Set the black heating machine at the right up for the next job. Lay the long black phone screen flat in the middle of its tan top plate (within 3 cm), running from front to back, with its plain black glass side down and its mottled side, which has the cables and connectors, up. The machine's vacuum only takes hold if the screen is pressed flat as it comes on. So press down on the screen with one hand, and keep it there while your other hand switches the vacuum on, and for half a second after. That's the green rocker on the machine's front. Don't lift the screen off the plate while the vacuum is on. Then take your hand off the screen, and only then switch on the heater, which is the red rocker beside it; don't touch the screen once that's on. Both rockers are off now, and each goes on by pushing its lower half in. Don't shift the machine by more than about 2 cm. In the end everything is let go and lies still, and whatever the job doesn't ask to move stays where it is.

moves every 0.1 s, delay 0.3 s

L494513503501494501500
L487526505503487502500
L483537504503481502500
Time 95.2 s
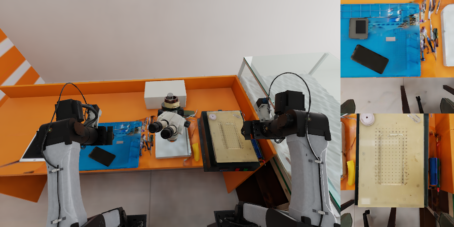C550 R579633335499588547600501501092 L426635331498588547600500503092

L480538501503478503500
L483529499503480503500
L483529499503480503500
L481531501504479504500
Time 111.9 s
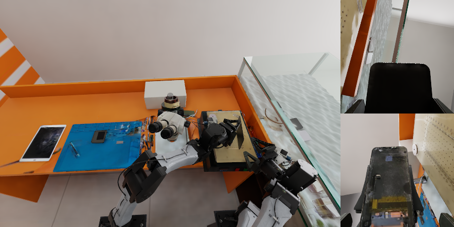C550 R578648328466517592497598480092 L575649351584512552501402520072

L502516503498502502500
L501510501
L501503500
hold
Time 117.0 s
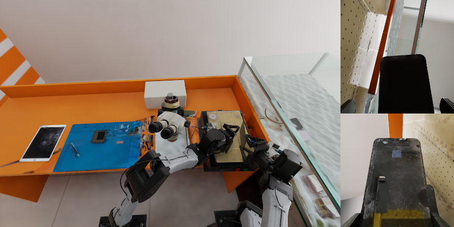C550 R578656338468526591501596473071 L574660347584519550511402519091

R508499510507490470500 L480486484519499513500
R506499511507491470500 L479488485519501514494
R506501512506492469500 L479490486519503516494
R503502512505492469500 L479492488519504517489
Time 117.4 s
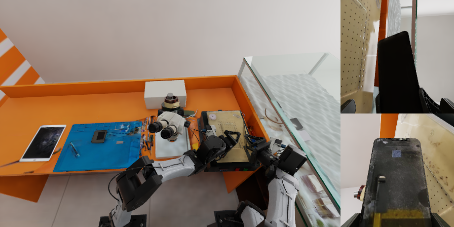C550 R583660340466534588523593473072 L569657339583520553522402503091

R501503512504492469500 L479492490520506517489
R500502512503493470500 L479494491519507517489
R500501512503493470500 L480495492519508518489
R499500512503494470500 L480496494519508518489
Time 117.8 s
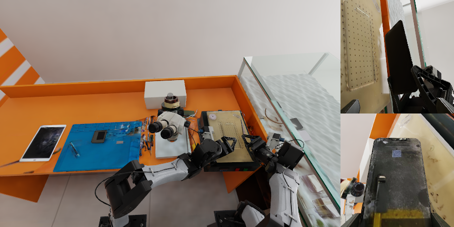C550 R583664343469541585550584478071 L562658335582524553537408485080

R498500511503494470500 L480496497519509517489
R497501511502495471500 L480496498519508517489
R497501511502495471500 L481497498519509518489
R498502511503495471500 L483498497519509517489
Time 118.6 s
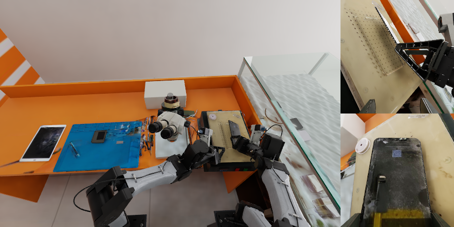C550 R578670348481557580589544489071 L551661330579537548560439449047

R502515502499500484500 L490495502512503509489
R501514502499500487500 L490496502510502508489
R499514501499499488500 L490496502509502507489
R499513501499499489500 L491495502508501506489
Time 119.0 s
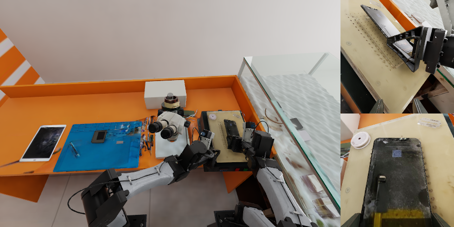C550 R576672351490558581597523495072 L548663328578542547563456436030

R500509501500499492500 L492495503506500504489
R500509501499499492500 L491496503507500505492
R499511501499499491500 L490496503507500506495
R498512501499498489500 L489496503508500507500
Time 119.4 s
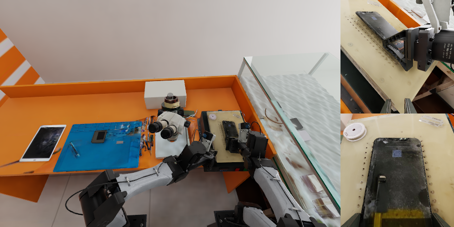C550 R575675352495559580599512497072 L546664327577543547562465430014

R499512499498499492500 L491494504507499505500
R500511498498500495500 L492494505506498503500
R500510497498500498500 L494494505504497502500
R500509497 L494495505503497501500
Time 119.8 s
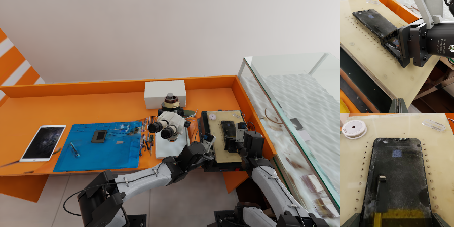C550 R574676353499559581600503499072 L545665327576545547562472427003

R500509497 L495494505502497500500
R500509497 L495494504502497500500
R500509497 L496494504
R499508497 L497496503
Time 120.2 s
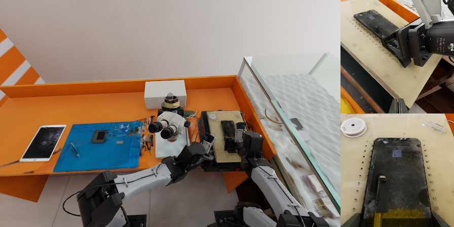C550 R574676353500559581600500499072 L544665327575546548562476426003

R499508497 L498499502
R500508497 L499499502
R500508497
R500508497
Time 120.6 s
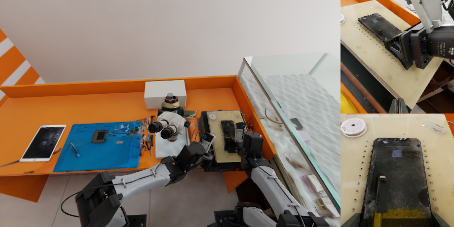C550 R574676353500558581600500499072 L543663328574545550564477426003

R499508497
R499508497
R500508497
R500508497
R499504497497500500519 L502498503500500501500
R499500497497500500519 L504498506
R502491486497501502511 L508496510502499502500
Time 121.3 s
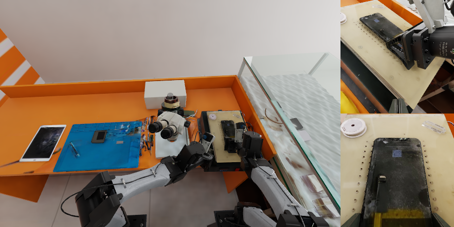C550 R574676353501558581600500499072 L543663328574545550564477427003

R503480476497502503500 L512495514503499502500
R506474469498507509500 L514502515502499504500
R510468470500512515500 L514509515501499506500
R512466473502516520500 L514510515501499506500
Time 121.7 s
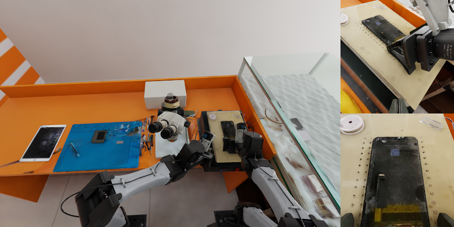C550 R575676350502561579600500498089 L543662329573545551565478427003

R511463475504518522500 L514508515501499505500
R508464476506518523494 L515508515501499505500
R507464477507518523494 L515509514501499505500
R506468477507517523489 L516510514501499505500
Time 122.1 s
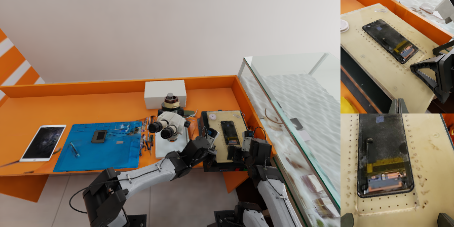C550 R578676336504570571598510485089 L546662333571548552566482427003

R504471478506516522489 L516511513501500505500
R502477480506515522489 L517512512501500504500
R500480481507515521489 L517512511501500505500
R499487484507515521489 L517513510500500505500
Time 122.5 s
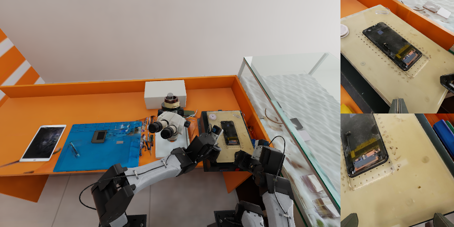C550 R581674324504573568588530463077 L550662337568550554567486428003

R497493485506514521489 L518513509500500505500
R496502487504514522489 L520513508500501504500
R495509488503514522489 L520513508501501504500
R496510492504514522489 L520514507500501504500
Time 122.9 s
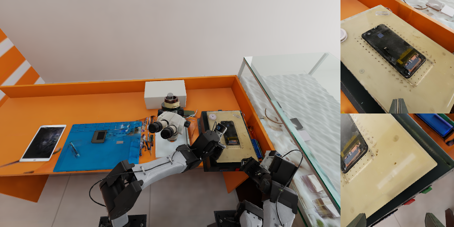C550 R583674316503574568571546447061 L554663340566552554568489428003

R497511494504514521489 L519514507500501505500
R497511497503514521489 L520514507500501505500
R498511498503514521489 L521513507500502504500
R500512499502515522489 L521514506500502504500
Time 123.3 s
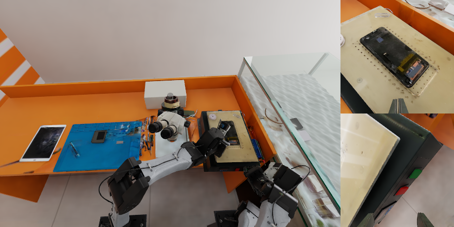C550 R584681310499575566548558435044 L557665343564553555569491428003

R502512500502515522489 L521514506500503504500
R504511503503515521489 L520514507500503504500
R507509505503515520489 L519514508500503504500
R507509506503516520489 L518513509500503504500
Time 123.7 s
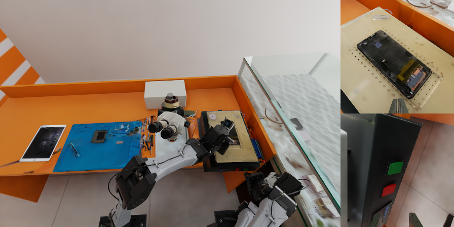C550 R584689307493576564522564426027 L561665346563555555569494428003

R508509507503516519491 L518513509499503504500
R507508509503517519494 L518513509499504503500
R507507510502517519500 L517513511499504503500
R505501509503512513500 L514514512498504503500
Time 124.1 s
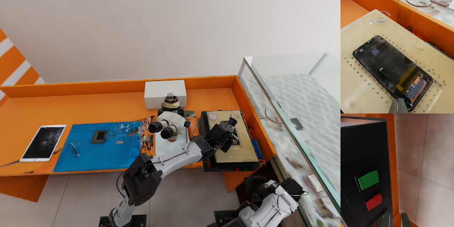C550 R585697307486576564495564423011 L565666349562557554568497426003

R504495507503508508500 L513515514498504503500
R505491506505505503500 L513515514498504503500
R506489507505503500500 L513515513498505502500
R506489507506502499500 L513517513498505502500
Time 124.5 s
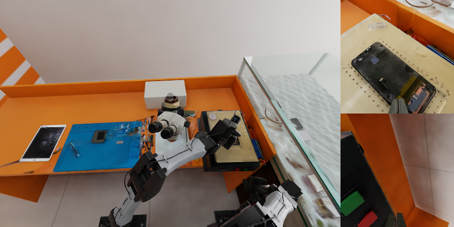C550 R585702307481575564474559423004 L568665352561558554567499425003

R506489507505502499500 L513518513497506502500
R506490506505501499500 L513520512497506502500
R505492504504501499500 L514522511497506502500
R505494504503500498500 L514524508497506502500
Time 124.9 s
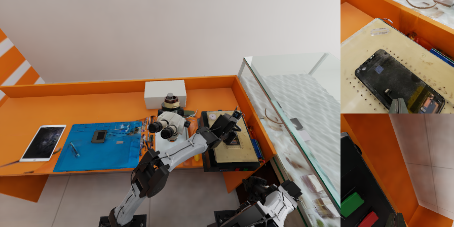C550 R585702308481574564470558424004 L570665357561559553565501424003

R504495503 L514526506497506502500
R504496502 L511532503497505502500
R503496501 L509538501497504501500
R502498501 L507541499497503501500
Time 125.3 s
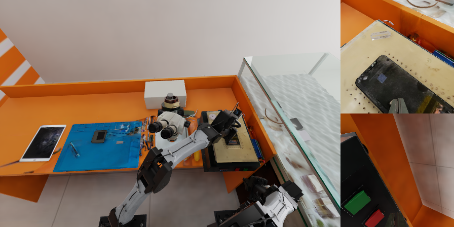C550 R586701308482572567469560427004 L572667361561560551563501422003

L503545496496503502500
L501545494496503503500
L501539494496503503500
L501531495497502502500
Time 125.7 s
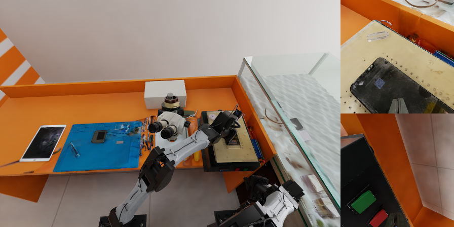C550 R587700309483571568470562427004 L573671362563559550562501421003

L502527495497502501500
L500529494496502502500
L499532493496502503500
L498535492495502503500
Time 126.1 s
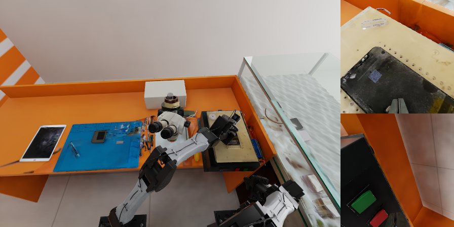C550 R587700309483571568470562427004 L573676362563560550561502421003

L498535492495502504500
L498535492494502504500
L498534492494502505500
L498534492494502505500
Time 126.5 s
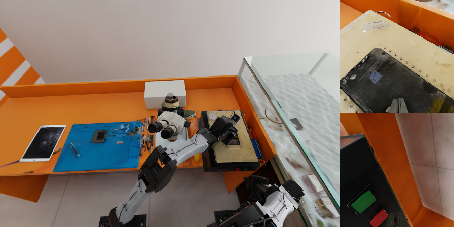C550 R587700309483571568470562427004 L574676362564558551561502421003

L498534492494502505500
L498534492494502505500
L498534492494502504500
L498534493494502505500
L498534493494502505500
L498533493494502505500
R507501506 L496541491494502505500
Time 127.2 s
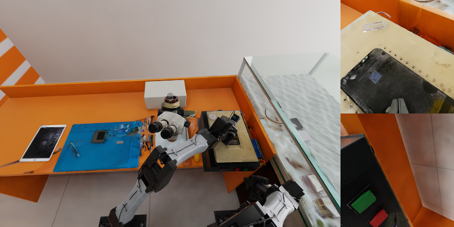C550 R587700309483571568470562427004 L574676362564557551561502421003

R514503513 L495549490494502505500
R512502515 L494552490493502505500
R503503512498502503500 L494555489492502507500
R498502512498503503500 L494555489492502508500
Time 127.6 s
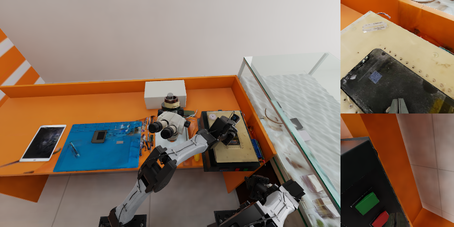C550 R589700310484571569472563428004 L574676362565556552561502421003

R498502514498503503500 L494555489491502508500
R497502513497503504500 L494554490491502508500
R498502512497504505500 L494554490491502509500
R499499512498503504500 L495554490491502509500
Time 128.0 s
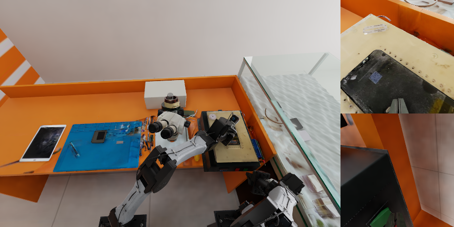C550 R591700315484571569475564428004 L574676362567553552561502421003

R499495513500503504500 L495553490491502508500
R499491514503502503500 L495553490491502508500
R500489515504501502500 L495553490491502508500
R500488514505500502500 L495554490491502509500
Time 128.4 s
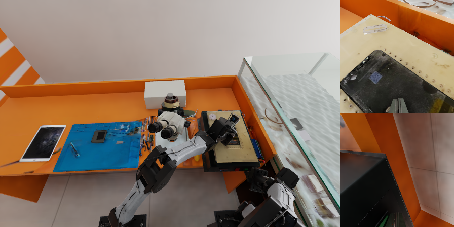C550 R591702317484575565472559425003 L574676362567553553561502421003

R500487514506499502500 L495554490491502509500
R500491502507499502500 L495553490491502508500
R500495490507498501500 L495553490491502508500
R497494484507498501500 L495553490491502509500
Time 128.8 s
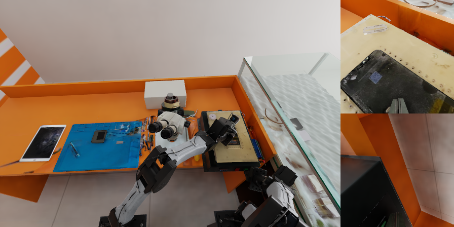C550 R591703318485577562469556423003 L574676362567553553561502421003

R491496480505497500500 L495554490491502509500
R482497485504496500500 L495553490491502508500
R476500489503496500500 L495553490491502508500
R474503491502498502500 L495553490491502509500
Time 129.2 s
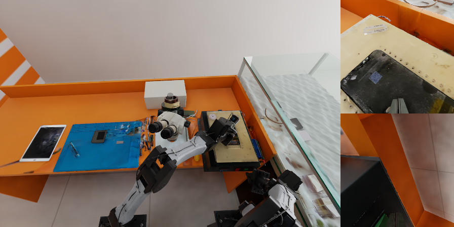C550 R592701314485574565468559426003 L574676362567553553561502421003

R479507492500499504500 L495553490491502509500
R480508494499500506500 L495553490491502508500
R479509495498500507500 L495553490491502508500
R478510494498501507500 L495553490491502509500
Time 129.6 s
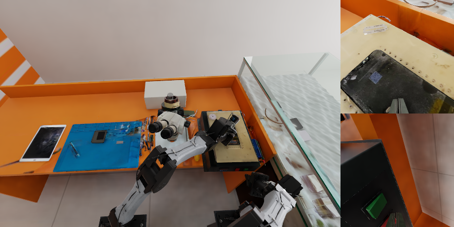C550 R589698312488572568474564428003 L574676362567553553561502421003

R480510494497501506500 L495553490491502509500
R482511494497502507500 L495553490491502508500
R483511494496502506500 L495553490491502508500
R484513493495503507500 L495554490491502509500
